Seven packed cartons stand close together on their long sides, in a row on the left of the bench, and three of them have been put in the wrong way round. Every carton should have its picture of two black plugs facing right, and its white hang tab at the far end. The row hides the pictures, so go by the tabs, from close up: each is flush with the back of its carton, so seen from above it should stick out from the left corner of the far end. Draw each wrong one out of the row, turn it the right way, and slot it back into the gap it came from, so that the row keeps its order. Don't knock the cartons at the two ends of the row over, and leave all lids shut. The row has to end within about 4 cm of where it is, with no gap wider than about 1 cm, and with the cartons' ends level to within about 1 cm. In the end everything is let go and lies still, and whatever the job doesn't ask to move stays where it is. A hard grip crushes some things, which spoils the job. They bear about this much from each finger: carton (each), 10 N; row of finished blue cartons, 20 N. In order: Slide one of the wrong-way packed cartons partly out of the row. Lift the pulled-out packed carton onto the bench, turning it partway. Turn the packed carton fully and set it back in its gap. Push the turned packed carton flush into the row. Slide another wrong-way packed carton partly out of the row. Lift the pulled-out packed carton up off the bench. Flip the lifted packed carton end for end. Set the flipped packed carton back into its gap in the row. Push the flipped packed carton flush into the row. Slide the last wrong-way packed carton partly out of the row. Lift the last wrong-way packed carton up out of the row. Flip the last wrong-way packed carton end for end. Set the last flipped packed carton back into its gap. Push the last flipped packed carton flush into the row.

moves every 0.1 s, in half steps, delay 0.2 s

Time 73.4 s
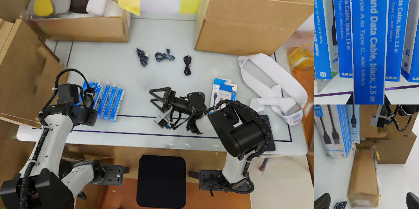C570 R493669323405501532499400502093 L428686305499597523597507478022

L502528518522506498500
L502528516518506498500
L502518516514504499500
L503512514510504497500
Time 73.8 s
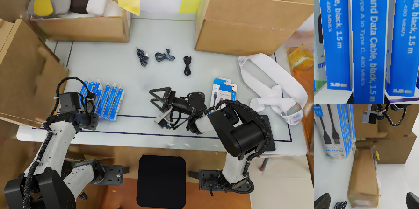C570 R493669323405501532499400502093 L428693304500596528598507479022

L505506514508504497500
L505504510506506497500
L507504507504506498500
L507504505504504498500
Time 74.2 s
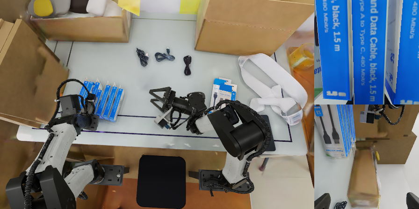C570 R493669323405501532499400502093 L427695305499595532598508479022

L506504503
L506504503
L506504503
L506504501
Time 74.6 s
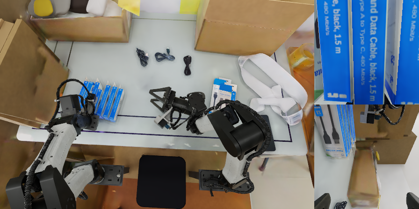C570 R493669323405501532499400502093 L427695306499595533597508479022

L506504501502504498526
L506504501502504498526
L506502499500504498514
hold
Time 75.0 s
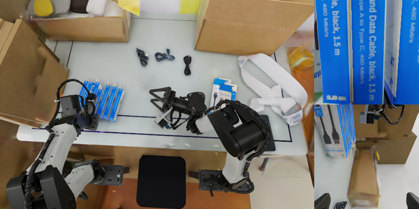C570 R493669323405501532499400502093 L427695306500594534597508479040

hold
hold
L499496486490500501500
L497494472482500502500
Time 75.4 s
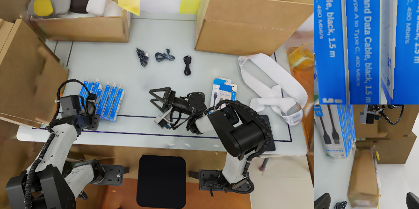C570 R493669323405501532499400502093 L428696306501594534597507478047

L494484460472500505500
L490472455467500507500
L486464455465500511500
L485466451463500512500
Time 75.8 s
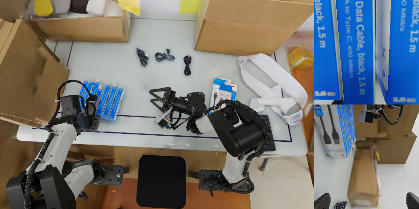C570 R493669323405501532499400502093 L428695304502596528597505476047

L488474457469500511500
L489480465475500509500
L491486473481500508500
L494488480487500507500
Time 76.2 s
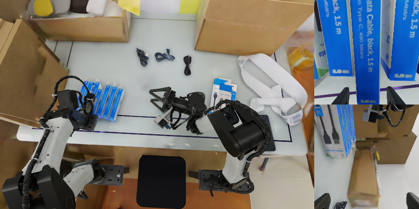C570 R493669323405501532499400502093 L427691301499598518597505476047

L494488484489500507500
L495488488490500505500
L495488490492500505500
L495488490492500505500
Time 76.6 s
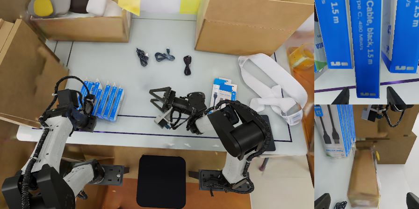C570 R493669323405501532499400502093 L426690299498599514597505476047

L497492490494502505500
L499496492
L499498494
hold
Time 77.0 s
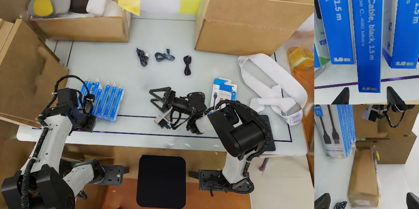C570 R493669323405501532499400502093 L426689299497599512597506476047

hold
hold
hold
hold
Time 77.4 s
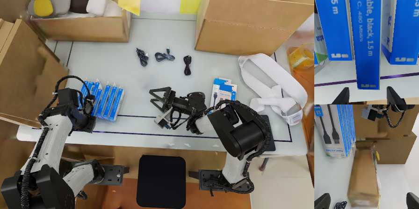C570 R493669323405501532499400502093 L426689298496599510597506475047

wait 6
L500498502502500500462
L500498502502498500462
L500498502502498500482
hold
hold
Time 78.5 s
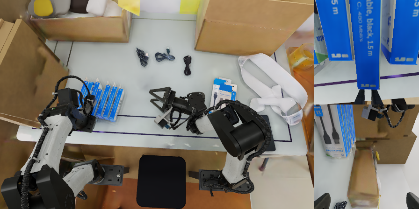C570 R493669323405501532499400502093 L426689298496599511597507475009

hold
L503500512
L506500522
L510502539
L513506547
L512510539
